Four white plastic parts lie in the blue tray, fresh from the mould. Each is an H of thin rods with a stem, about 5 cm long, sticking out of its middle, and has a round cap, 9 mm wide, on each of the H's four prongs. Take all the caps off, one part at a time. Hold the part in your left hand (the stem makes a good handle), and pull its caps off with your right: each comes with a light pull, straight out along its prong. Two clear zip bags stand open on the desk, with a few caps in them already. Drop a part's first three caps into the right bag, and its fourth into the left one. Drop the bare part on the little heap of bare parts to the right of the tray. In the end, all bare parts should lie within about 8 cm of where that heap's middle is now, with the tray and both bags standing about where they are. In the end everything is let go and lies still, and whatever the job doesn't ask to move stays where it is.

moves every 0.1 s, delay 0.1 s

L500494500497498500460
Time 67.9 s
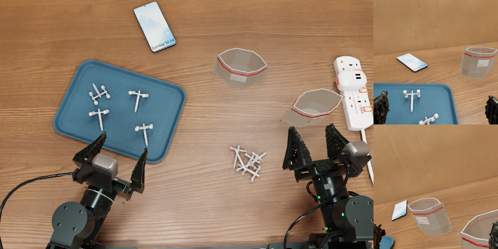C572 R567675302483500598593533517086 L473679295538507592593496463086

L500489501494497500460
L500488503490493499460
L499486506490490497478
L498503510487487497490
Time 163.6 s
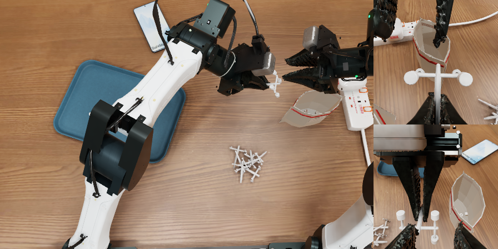C572 R557673333418555519523501597028 L550686329583552479478497403004

R484509501
R484511496495499501500
R484514494494499501500
R486515495494499500500
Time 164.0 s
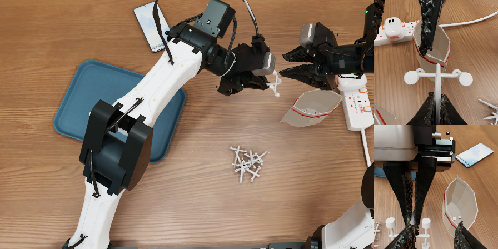C572 R555673335419554521524497597028 L550686329583552479478497403004

R486516494494500500500
R486516494495500500500
R487517494494500500500
R487515494494500500500
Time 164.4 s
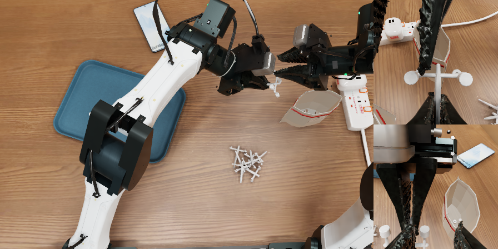C572 R552675336419554522524497597028 L550686329583552480478497403004

R489513494494499500500
R491512493494499500500
R493511493495499499500
R493511493495499499500
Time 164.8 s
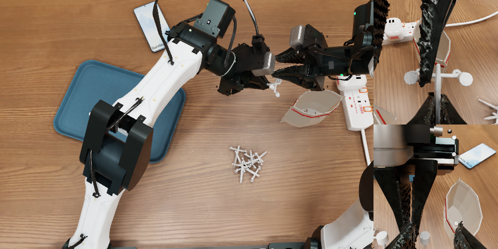C572 R551676336418554521524498597028 L550686329583552480478497403004

R493511493495499499500
R493511493495499499500
R495510494496500499500
R498507497
R500504499
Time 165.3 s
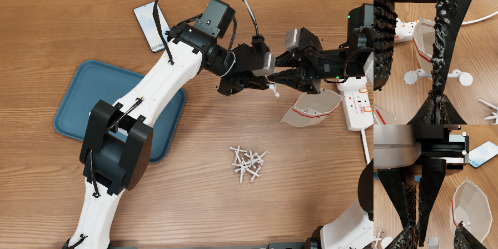C572 R549679334418555518523502597028 L550686329583552480478497403004

hold
hold
hold
hold
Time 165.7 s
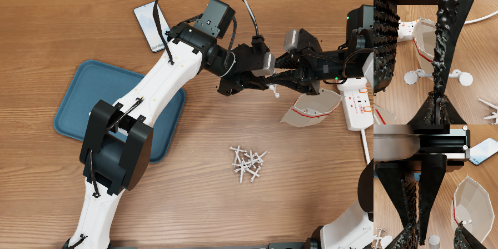C572 R549679334419555519524502597028 L549686329583552480478497402004

hold
hold
hold
R500500500500500500472
R500500500500500500472
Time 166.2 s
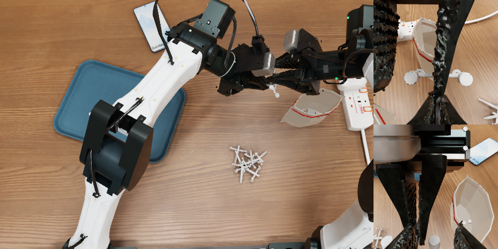C572 R549679334419555519524502597018 L549686329583552480478497402004

R500500500500500500493
R500500500500500500493
R500500500500500500493
R497491502
R494483504501500500493
R491477505
R488472506503499501493
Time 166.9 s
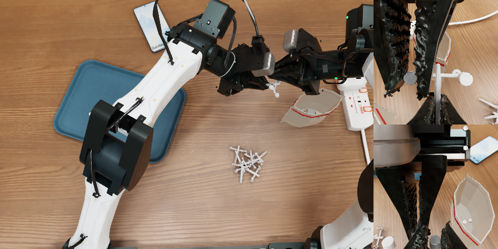C572 R549678334420557518524503597008 L549686329583553480478497402004

R488469506503499502493
R491470505
R503473506501501502493
R512476506500501503493
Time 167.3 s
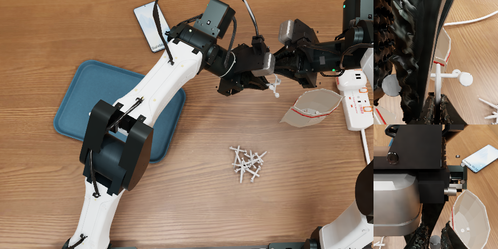C572 R546671335419556517523503597008 L549686329583553480478497402004

R525489503501502503493
R535505500502503504493
R535514498501503504493
R532524495500502503493
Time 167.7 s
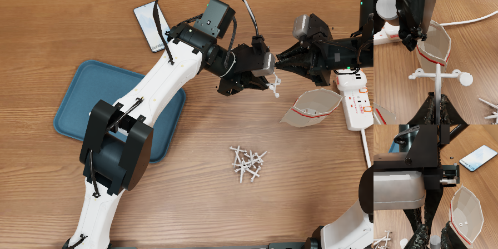C572 R554669334419556520527504596008 L549686329583553480478497402004

R531528495501502503493
R533532496502502503493
R526524498502502503493
R526525498502502503493
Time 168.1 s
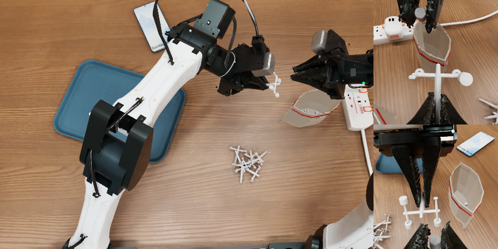C572 R562676331420556523530504595008 L549686329583553480478497402004

R529529497501502503493
R535535495500503503493
R527529497500502503493
R526529496501502502493
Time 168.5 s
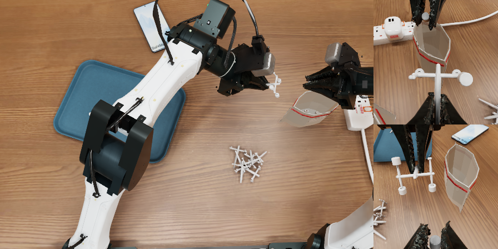C572 R572684329421555526534504594008 L549686329583552480478497402004

R528530495501502501493
R528530495
R525529495499502501493
R521526495
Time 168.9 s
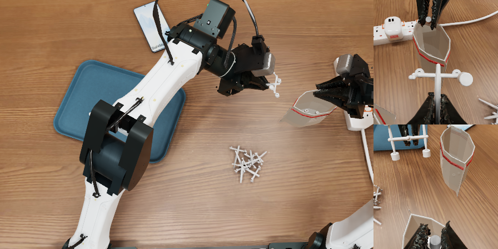C572 R578690327421555529536503593008 L549686329583552480478497402004

R515521497
R511517498
R507511499499500501521
R507507500499501501521
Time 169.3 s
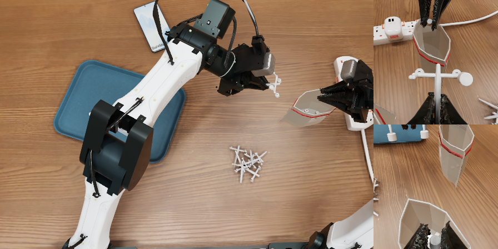C572 R581692327422555529536502593010 L549686329583552480478497402004

R497500500500500501515
R487493499500498501500
R472483498500497502500
R460472498501495502500
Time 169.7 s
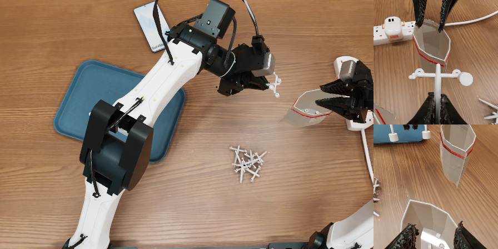C572 R578691326421555528534501594028 L549686329583552480478497402004

R450462499501494502500
R446458500501495503500
R452465501500496503500
R462473502498498504500
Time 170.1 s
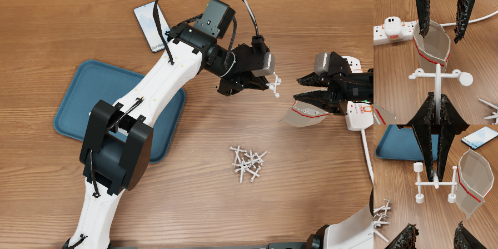C572 R560679325420556522524497597028 L549686329583552480478497402004

R473481503497500503500
R479484504498500503500
R487485504
R491492505
